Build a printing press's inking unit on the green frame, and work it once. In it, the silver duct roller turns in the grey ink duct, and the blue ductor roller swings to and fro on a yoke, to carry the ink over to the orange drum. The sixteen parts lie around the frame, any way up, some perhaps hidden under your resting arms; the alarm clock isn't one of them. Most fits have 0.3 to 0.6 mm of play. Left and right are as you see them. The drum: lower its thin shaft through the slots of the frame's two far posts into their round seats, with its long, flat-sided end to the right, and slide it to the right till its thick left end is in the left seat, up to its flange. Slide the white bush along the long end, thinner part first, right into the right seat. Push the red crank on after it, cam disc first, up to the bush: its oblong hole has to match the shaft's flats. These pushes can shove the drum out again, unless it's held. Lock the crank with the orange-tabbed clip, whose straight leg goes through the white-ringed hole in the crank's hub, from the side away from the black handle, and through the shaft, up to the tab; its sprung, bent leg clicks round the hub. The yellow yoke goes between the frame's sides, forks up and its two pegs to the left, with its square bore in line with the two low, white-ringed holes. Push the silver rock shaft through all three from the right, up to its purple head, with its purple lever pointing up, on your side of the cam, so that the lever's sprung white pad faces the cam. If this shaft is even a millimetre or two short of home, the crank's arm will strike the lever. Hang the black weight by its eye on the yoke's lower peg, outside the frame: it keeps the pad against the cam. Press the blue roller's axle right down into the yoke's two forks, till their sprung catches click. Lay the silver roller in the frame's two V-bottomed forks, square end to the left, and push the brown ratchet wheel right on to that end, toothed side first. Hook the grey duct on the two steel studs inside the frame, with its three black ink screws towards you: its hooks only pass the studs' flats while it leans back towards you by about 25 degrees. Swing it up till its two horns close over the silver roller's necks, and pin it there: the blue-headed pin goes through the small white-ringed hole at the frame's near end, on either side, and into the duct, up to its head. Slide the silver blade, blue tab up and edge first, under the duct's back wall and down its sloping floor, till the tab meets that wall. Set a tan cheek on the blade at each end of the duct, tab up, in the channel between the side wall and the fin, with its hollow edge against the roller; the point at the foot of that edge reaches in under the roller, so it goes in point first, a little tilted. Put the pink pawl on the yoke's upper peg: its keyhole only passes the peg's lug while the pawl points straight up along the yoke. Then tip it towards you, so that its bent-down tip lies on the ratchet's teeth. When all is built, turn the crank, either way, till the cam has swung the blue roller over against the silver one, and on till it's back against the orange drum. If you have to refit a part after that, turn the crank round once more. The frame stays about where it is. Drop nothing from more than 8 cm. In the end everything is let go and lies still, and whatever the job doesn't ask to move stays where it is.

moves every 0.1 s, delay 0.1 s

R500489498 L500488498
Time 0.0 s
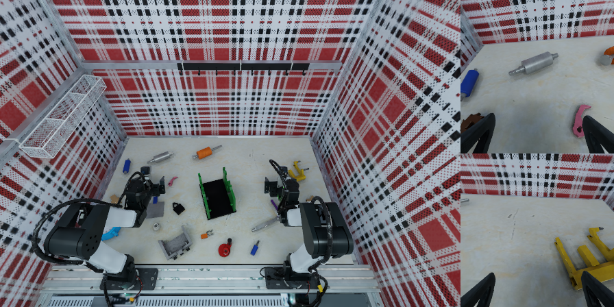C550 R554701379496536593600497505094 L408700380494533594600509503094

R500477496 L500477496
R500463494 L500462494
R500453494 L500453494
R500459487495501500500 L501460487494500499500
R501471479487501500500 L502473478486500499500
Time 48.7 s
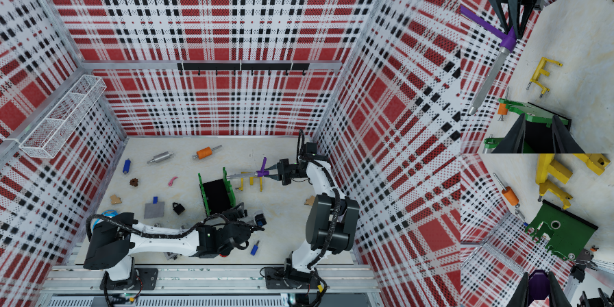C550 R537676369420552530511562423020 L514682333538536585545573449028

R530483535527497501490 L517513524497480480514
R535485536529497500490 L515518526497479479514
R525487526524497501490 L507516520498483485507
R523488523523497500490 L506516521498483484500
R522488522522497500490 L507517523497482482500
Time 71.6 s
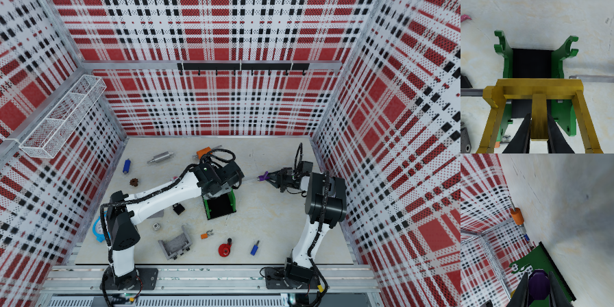C550 R543707384419538545514587452020 L485679354495586551595488529016

L498507501492501506490
L498507500493501505490
L498505501493501504490
L498504501493501503490
L498505502492501503490
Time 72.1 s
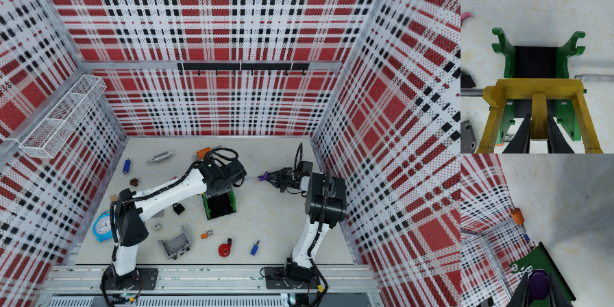C550 R543707384419538545514587452020 L485681355491588546596495529016

L498507502492501503490
L499508502492501502490
L500506500492501501490
L500506499492502499490
L500506499492502498490
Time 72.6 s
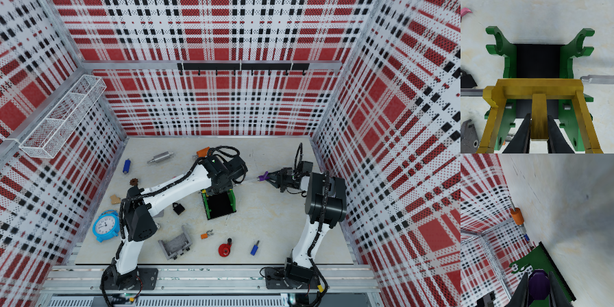C550 R543707384419538545514587452020 L485685357488591540595500530016

L500506499493502498490
L500507500493501498490
L501509500492501498490
L501508500492501498490
L501507500492501497490
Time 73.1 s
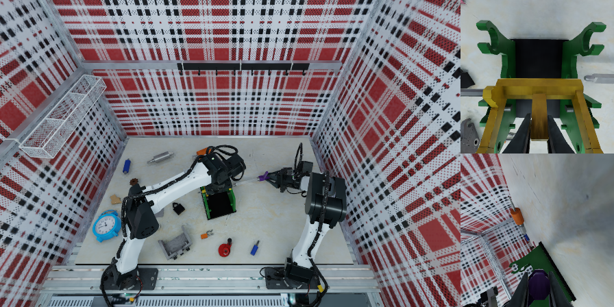C550 R543707384419538545514587452020 L485688358489594533595500530016

L501506500492501497490
L501505499493501497490
L502506500493501497490
L501507499492502497490
L502507499492502497490
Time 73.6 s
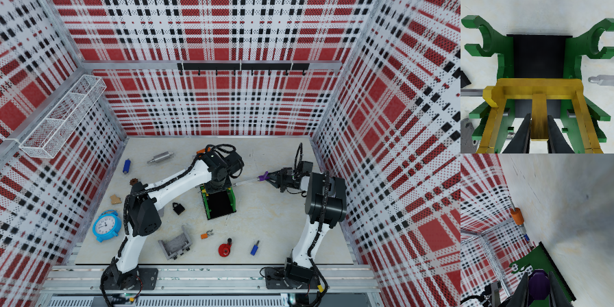C550 R543707384419538545514587452020 L484691359491596527595500530016

L501507500492502497490
L501506500493501497490
L501504499494501498490
L502504499494501497490
L501504500493501497490
